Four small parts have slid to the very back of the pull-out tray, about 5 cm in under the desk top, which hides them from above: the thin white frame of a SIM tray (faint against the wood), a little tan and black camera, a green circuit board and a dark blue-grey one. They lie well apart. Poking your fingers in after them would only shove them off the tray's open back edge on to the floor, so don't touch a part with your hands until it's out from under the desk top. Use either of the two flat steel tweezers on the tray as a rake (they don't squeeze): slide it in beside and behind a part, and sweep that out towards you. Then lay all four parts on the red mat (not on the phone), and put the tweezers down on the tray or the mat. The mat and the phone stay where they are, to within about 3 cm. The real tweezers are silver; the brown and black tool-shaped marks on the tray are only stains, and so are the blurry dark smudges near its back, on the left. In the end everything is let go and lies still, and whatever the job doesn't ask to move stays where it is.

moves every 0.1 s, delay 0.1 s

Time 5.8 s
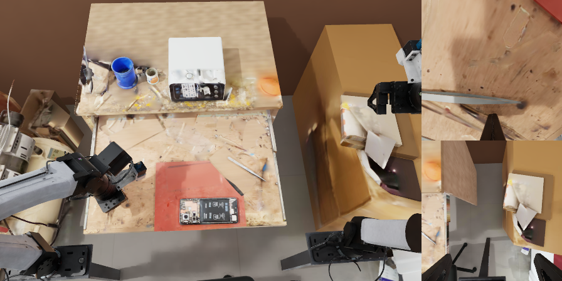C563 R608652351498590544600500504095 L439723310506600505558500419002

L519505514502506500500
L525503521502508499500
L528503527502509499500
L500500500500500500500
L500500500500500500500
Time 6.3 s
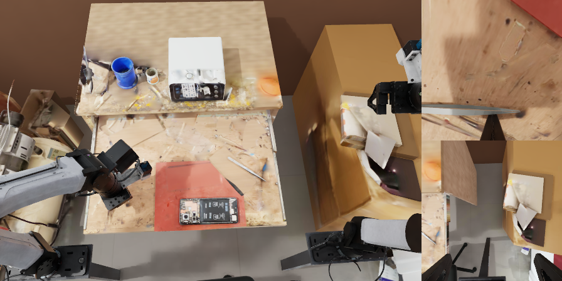C563 R608652351498590544600500504095 L443724314505600503554500416002

L488501488
L489501489
L494501494
L497500498
L497500498
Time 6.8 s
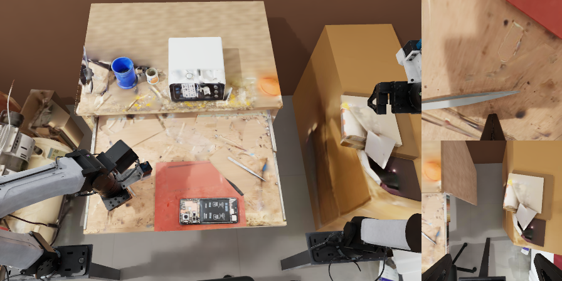C563 R608652351498590544600500504095 L441724312505600504554500416002

L499499499497498506500
L500498500493498511500
L505498503490498515500
L508498509490498517500
L508498511493499514500
L506499512496499511500
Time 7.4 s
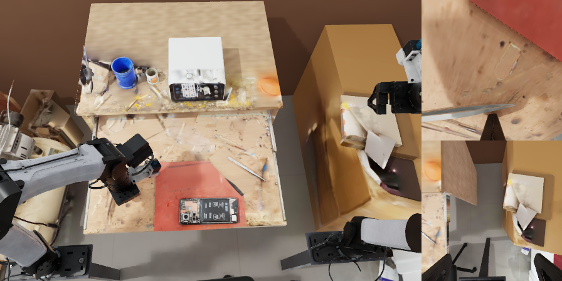C563 R608652351498590544600500504095 L445724314493599492555498416002

L506499515498501508500
L507499518499502506500
L508499522500504504500
L507499524501504504500
L504500525501505504500
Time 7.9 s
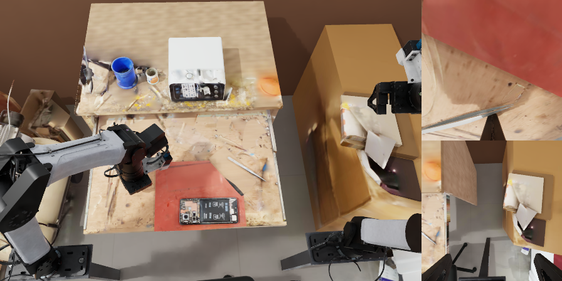C563 R608652351498590544600500504095 L451723320489599491553498415002

L501500527501505504500
L497501528500505504500
L495500528500506504500
L494497521501506502500
L492493513502506500500
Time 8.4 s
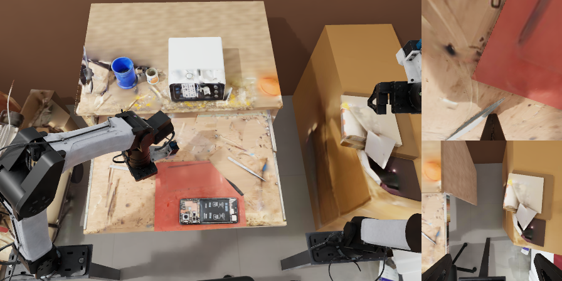C563 R608652351498590544600500504095 L453723330489599493549499413002

L488487505505507494500
L485482503509509487500
L484480504511509481534
L490482509512510477534
L494489513511511475519
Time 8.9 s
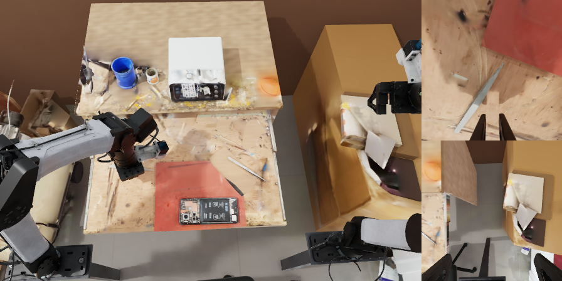C563 R608652351498590544600500504095 L446719329501600500542499409034

L493495511510512475500
L491496511510513474500
L491494512511514474500
L492493513513514473500
L493493512513515473500
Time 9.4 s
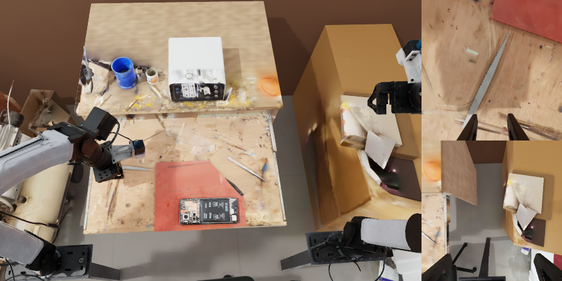C563 R608652351498590544600500504095 L437720330528596505533495406035

L499493510511513479500
L501492510511513479500
L501491509511512480500
L499493506509510482500
L499494505509510482500
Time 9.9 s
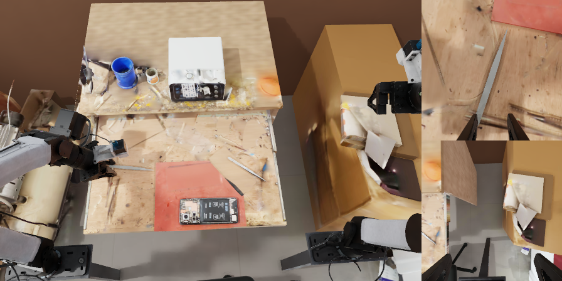C563 R608652351498590544600500504095 L433720331549587509524497403035

L501495505509510482500
L499497503508510481500
L499501502508510479500
L501502501509511477500
L503500500508510481500
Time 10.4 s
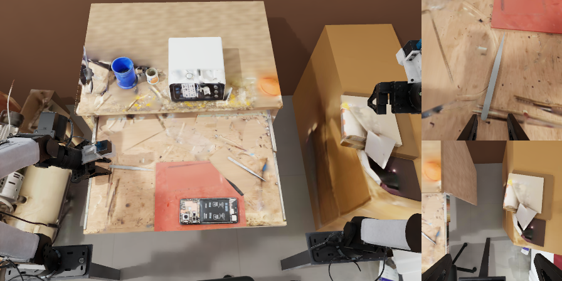C563 R608652351498590544600500504095 L430720333566574510515500401035

L505496501507508486500
L506493501506506491500
L505494501504503494500
L503496502502502495500
L502497502502501496500
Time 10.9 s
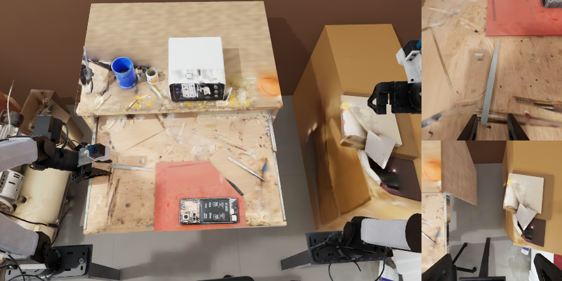C563 R608652351498590544600500504095 L432720333574567510509504400035

L501498501501500497500
L501499502
hold
hold
hold
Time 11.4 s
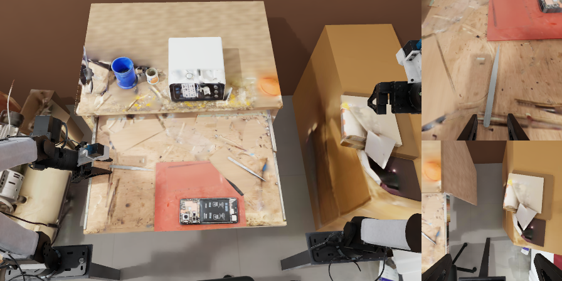C563 R608652351498590544600500504095 L432719333576565510508506401035

hold
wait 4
L500505502499505500500
L500509506500511501500
L500509506500510501500
L500503506503507500500
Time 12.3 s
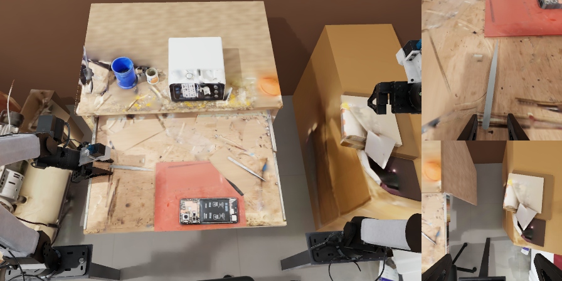C563 R608652351498590544600500504095 L432723335576565504503503400035

L500501500503504500500
L499503500502503500500
L499504500
L499506500
L498506500501502502500
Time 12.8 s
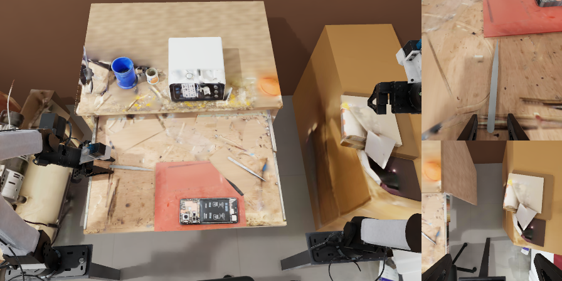C563 R608652351498590544600500504095 L433723335578563504501504400035

L498506501501502503500
L497506501502502504500
L497506501502502504500
L496506501502502504500
L496506501502502504489
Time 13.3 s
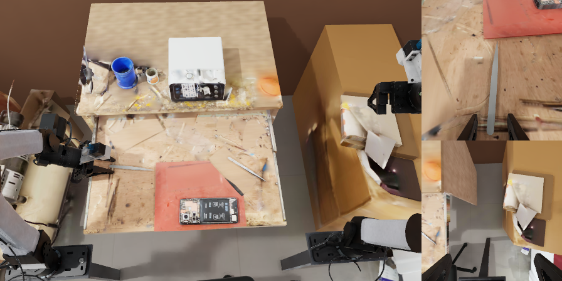C563 R608652351498590544600500504095 L433723335578562503501504400035

L496506501501501504489
L496505502501501504494
L496505502501501504500
L496505503501500504500
L496504503501500504500
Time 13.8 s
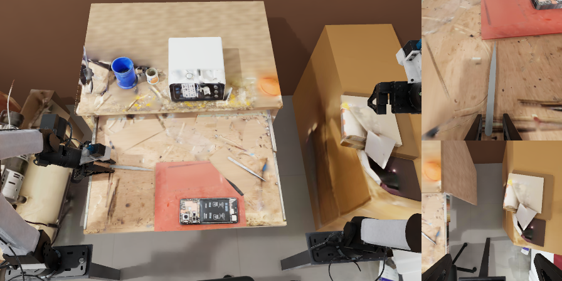C563 R608652351498590544600500504095 L433723334579562502500504400025

L497504502501500504475
L497504502501500504475
L497504498499500503490
L498504495498499502493
L498504495498500502493
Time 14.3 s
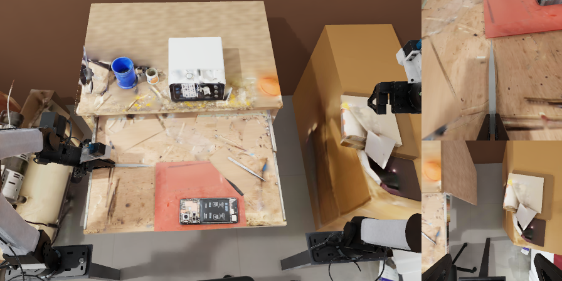C563 R608652351498590544600500504095 L433723336578563504499508400007

L498504495498500502493
L498497495497500501493
L498489495497499499493
L498478495497499498493
L499468495497499496493
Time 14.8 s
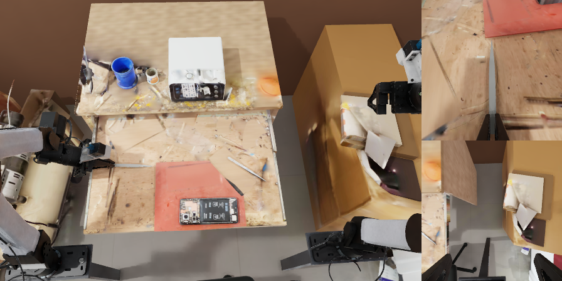C563 R608652351498590544600500504095 L432723336577564503499507400007

L501469496498499495493
L504472497499499493493
L507476498500499491493
L508477499501499491493
L508476501501499491493
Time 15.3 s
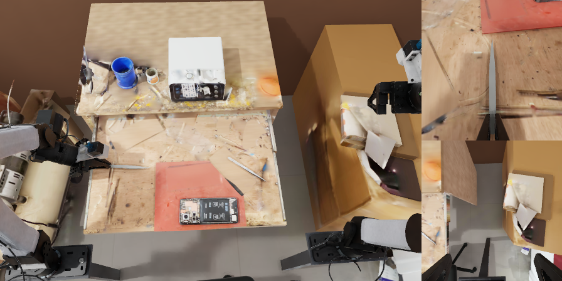C563 R608652351498590544600500504095 L430721335574567502499504400007

L508476501501499490493
L508478502502499490493
L508482502501499491493
L508487501501500492493
L507490501500500493493
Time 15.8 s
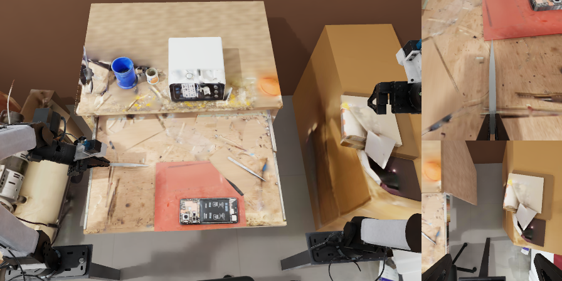C563 R608652351498590544600500504095 L431717335576565503500505400007

L505493501500500495493
L503496501501500497493
L502499500
hold
hold
